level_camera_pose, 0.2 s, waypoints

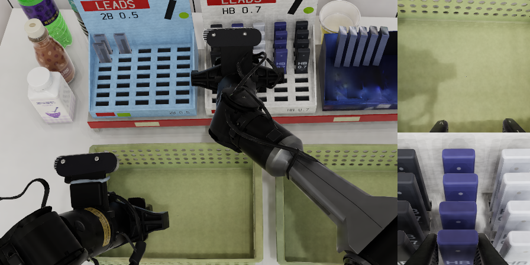R -10 748 511, 2 58 81, 100 1 -3, 19. L -159 693 230, 20 88 43, 98 -20 -5, 30. Camera 879, -9 89 45, 99 10 0
R498687378502558581600501497019 L460673308520588543598480495030

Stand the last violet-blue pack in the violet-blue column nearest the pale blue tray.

R498687378502558581600500497032
